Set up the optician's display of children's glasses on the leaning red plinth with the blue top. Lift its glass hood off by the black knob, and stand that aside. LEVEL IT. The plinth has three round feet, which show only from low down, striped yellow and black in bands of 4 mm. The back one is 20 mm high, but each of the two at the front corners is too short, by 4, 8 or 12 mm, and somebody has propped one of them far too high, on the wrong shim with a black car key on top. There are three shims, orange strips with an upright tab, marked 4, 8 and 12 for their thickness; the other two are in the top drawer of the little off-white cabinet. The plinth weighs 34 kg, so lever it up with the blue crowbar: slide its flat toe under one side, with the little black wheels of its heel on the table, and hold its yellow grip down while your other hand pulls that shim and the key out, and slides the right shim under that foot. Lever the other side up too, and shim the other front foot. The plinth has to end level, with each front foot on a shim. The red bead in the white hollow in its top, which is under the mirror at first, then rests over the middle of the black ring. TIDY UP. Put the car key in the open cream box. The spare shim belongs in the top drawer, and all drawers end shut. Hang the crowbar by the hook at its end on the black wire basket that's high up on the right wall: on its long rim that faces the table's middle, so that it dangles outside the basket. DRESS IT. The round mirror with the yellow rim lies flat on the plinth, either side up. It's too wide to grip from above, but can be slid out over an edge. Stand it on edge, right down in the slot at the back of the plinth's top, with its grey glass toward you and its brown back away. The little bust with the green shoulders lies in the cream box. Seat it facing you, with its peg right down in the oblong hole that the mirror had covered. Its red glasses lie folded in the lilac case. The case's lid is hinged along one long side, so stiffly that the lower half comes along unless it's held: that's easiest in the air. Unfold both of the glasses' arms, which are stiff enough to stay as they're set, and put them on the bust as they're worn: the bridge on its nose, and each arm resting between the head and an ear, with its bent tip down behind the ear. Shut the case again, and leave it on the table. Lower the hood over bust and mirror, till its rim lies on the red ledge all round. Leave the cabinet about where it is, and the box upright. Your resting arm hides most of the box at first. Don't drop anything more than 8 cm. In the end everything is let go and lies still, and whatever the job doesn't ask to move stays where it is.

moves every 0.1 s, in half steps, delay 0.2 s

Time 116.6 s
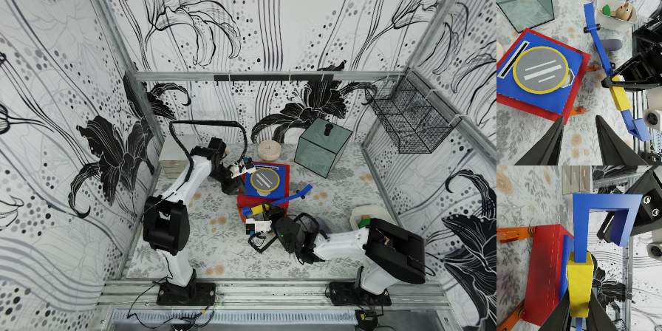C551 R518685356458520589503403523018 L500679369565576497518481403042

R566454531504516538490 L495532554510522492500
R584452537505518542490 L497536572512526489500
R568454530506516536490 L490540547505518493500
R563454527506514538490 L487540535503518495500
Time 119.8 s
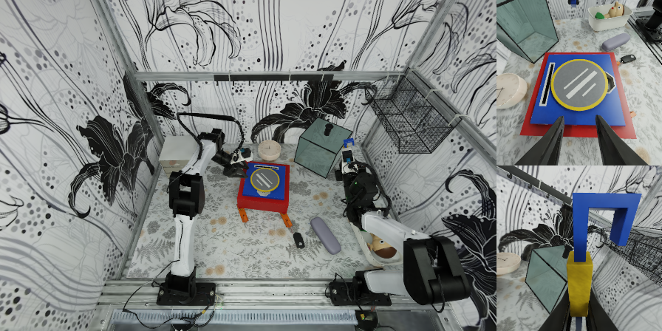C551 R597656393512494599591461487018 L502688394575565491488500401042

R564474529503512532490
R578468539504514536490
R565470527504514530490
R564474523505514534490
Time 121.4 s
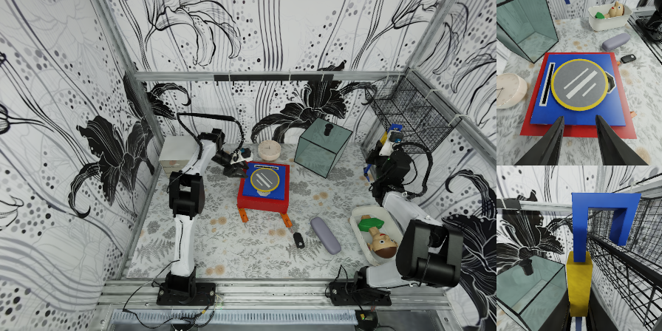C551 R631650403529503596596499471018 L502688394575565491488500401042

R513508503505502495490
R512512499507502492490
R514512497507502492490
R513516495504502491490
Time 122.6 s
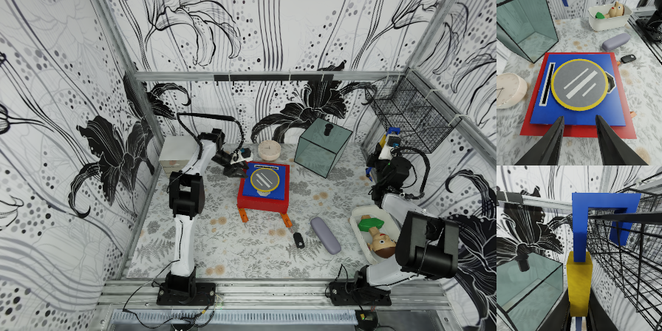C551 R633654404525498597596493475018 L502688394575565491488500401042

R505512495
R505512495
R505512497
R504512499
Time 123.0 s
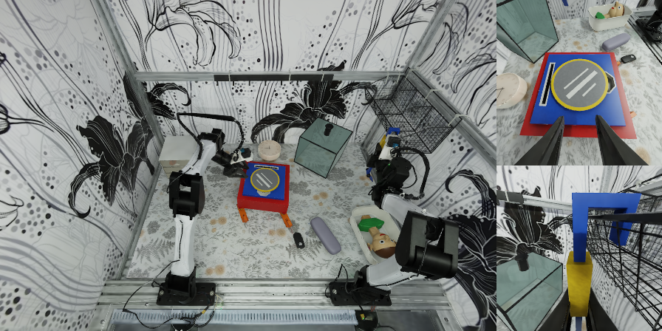C551 R633654404525498597596492475018 L502688394575565491488500401042

R504512499
R502512500
R502512500
R502512500
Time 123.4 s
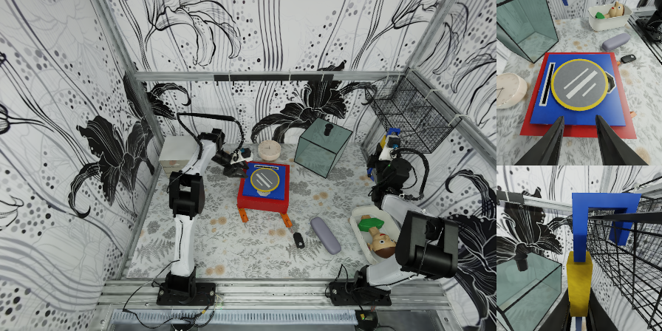C551 R633654403525496597596490474018 L502688394575565491488500401042

R502512500
R502510500
R502512500
R502510500
R502510500
R502510500
R502510500496500501525
R502510500496500501525
R500508500498500500519
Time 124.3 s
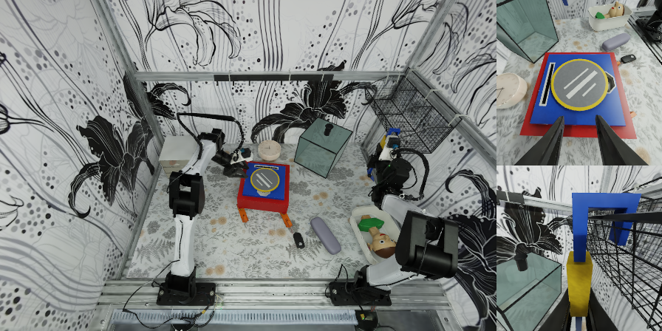C551 R633654403525496597596490474020 L502688394575565491488500401042

R498492502
R497484503506498499500
R497482503506498499500
R493484485506500499500
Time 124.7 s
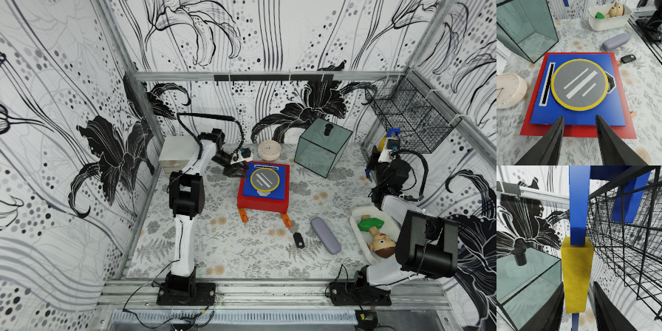C551 R634657403526500597596490474041 L502688394575565491488500401042

R489484468506500499500
R481486439
R476478417508500498500
R453480426504492507493
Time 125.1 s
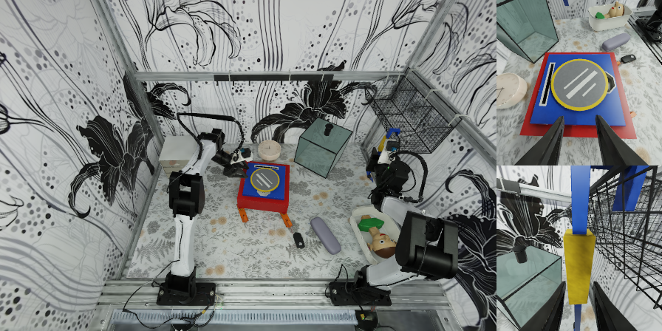C551 R633659402526501597596490474041 L502688394575565491488500401042

R436492442496484517493
R420516470486478530495
R405538488477472538500
R401552495470470543500
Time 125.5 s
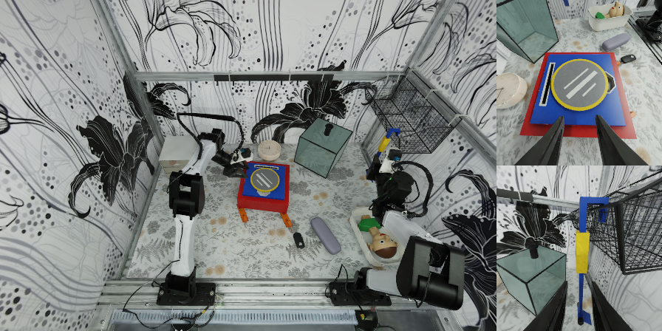C551 R627656390523500597597493477035 L502688394575565491488500401042

R403554494469470546500
R405542494471470545500
R403530494475470544500
R403520494477472546500
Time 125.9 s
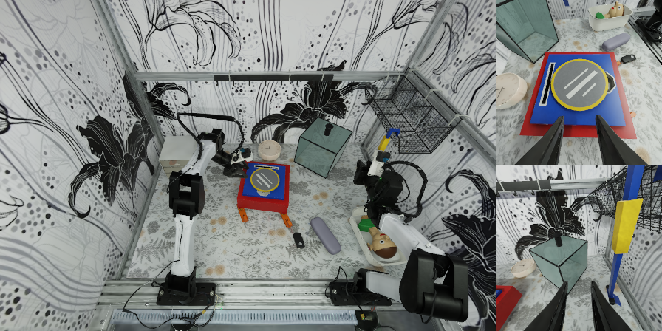C551 R612664389507517598599510491035 L502688394575565491488500401042

R401514495479472545500
R403514496479472545500
R405514498479470545500
R410518499477470546500
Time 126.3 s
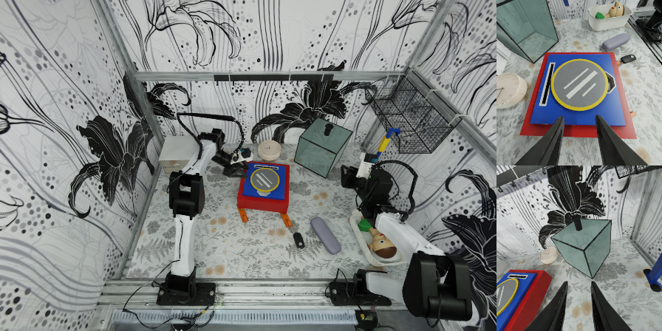C551 R600670388491529595596527501035 L502688394575565491488500401042

R409518497477470546500
R409518495476468548500
R409516495474464551500
R413520496471460557500
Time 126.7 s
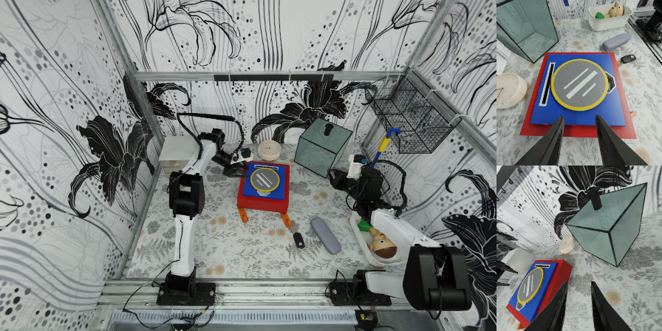C551 R587676387472537589588547508035 L502688394575565491488500401042

R413522494468456562500
R417522493469452566500
R425514492471450567500
R431506494474450569500
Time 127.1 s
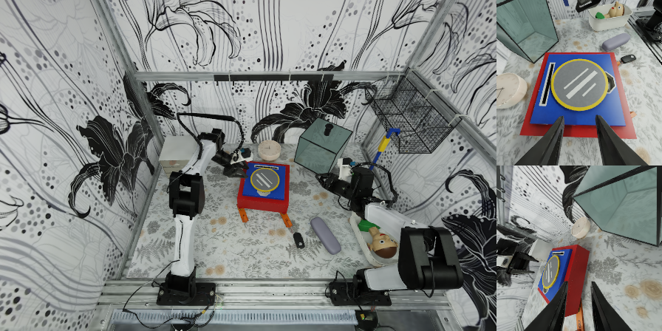C551 R575684386449542575571569510035 L502688394575565491488500401042

R437500493476450569500
R437498493476450569500
R439498491478450568500
R438492495485458556500
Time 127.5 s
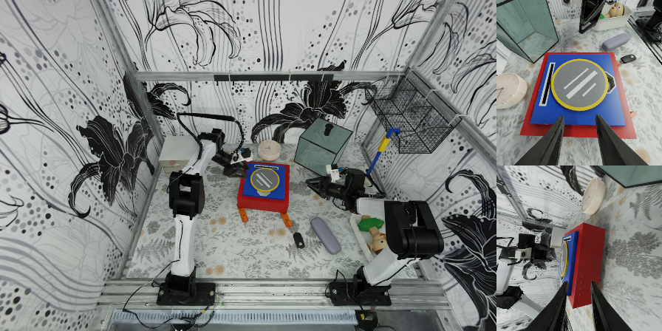C551 R565694385423534554543590504035 L502688394575565491488500401042

R434484500493464544500
R436470506504476528500
R437464511512484518500
R459468509512490510500
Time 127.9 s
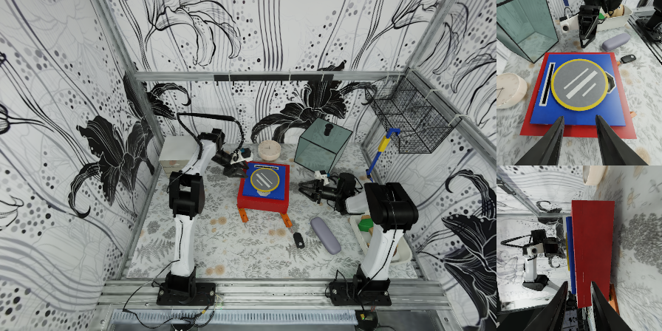C551 R558702385408516535514599492035 L502688394575565491488500401042

R477476509509496506500
R491482508507498503500
R493488506
R493490506
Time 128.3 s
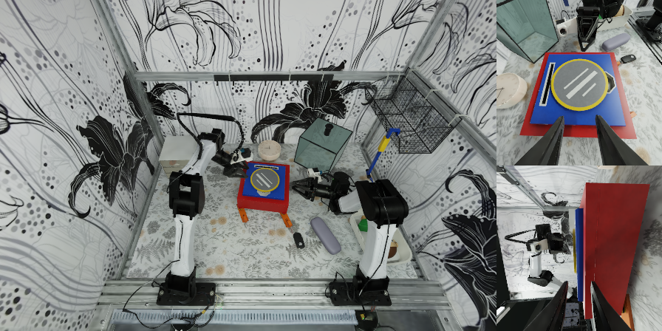C551 R551699385405509529508600495035 L502688394575565491488500401042

R495490505
R495492503
R496496501
hold
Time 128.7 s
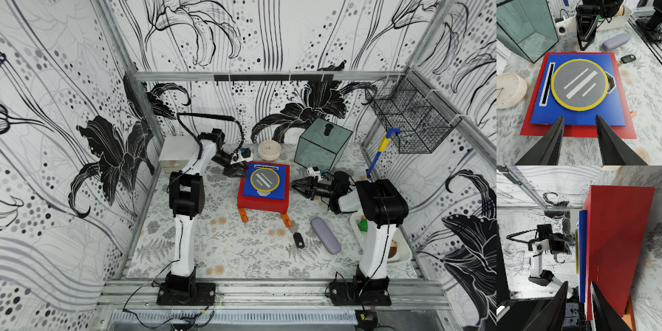C551 R550698386405508529507600496035 L502688394575565491488500401042

hold
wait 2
R496500501 L500512500
R494500499 L500524500
R494502499 L502532502498500502500
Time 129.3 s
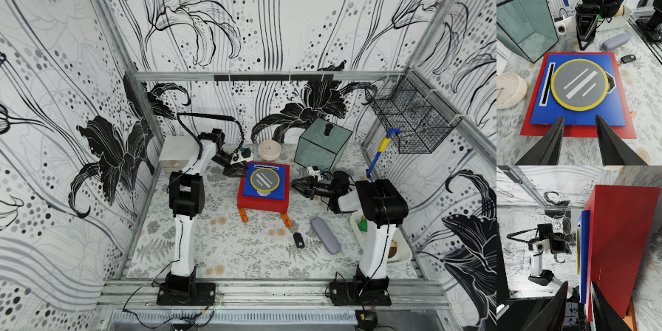C551 R550697386405508529507600497035 L502688394575565491488500401042

L503532505501498504500
L504532507503498505500
L501540506501498506500
L501526506503500505500
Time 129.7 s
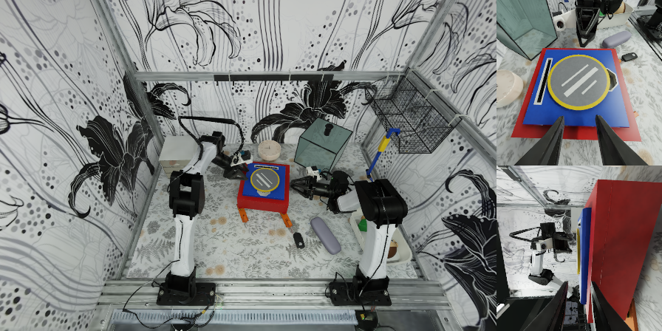C551 R549697386404508528507600498035 L502693394575565490489498401042

L502514508505500505500
L515510503503500505500
L531510500501500506500
L544508495501500506500
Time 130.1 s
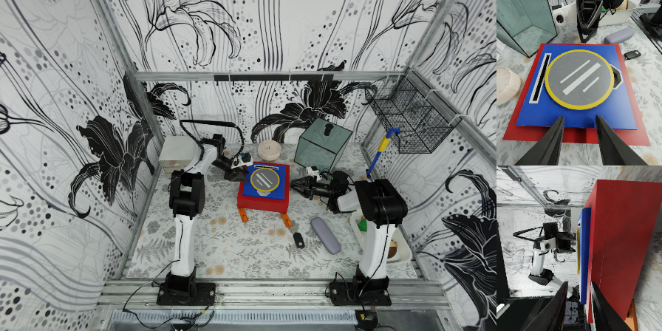C551 R549697386404508528507600498035 L502696394576565490489498401042

L552506495503500505500
L551504497503498505500
L551502499504496507500
L549500500504496507500
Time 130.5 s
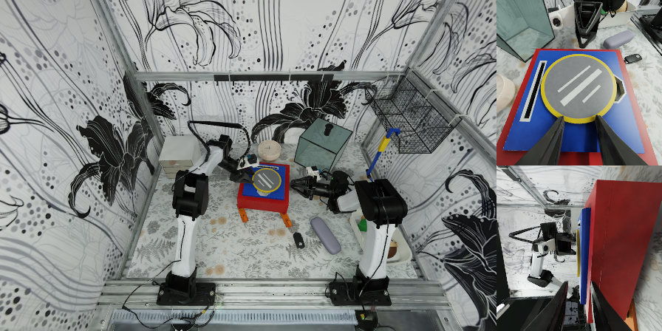C551 R549697386404508528507600498035 L509697393576564489488497401042

L543498501504496507500
L533498503506496507500
L526498505506496507500
L520498506505496505500
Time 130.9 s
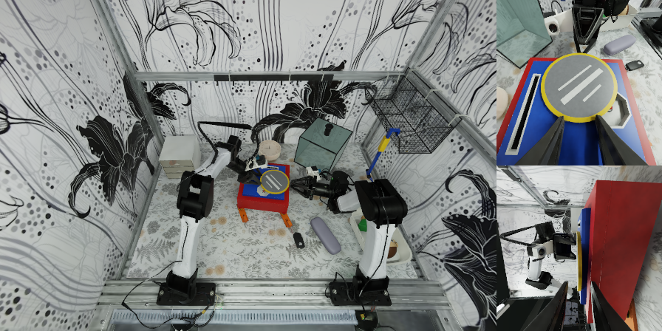C551 R549697386404508528507600498035 L517697391575565488488496401042

L518498506505496505500
L513498505505498505500
L513500505507498505500
L515500505508498507500
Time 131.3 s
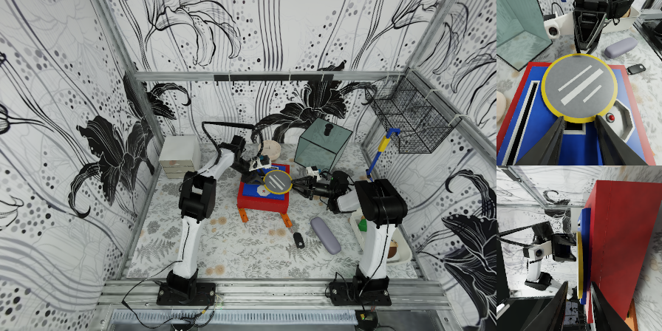C551 R549697386404508528507600498035 L521697391575565488489495401042

L517500504508498507500
L513498505508498507500
L508498507505498505500
L502498508505498505500
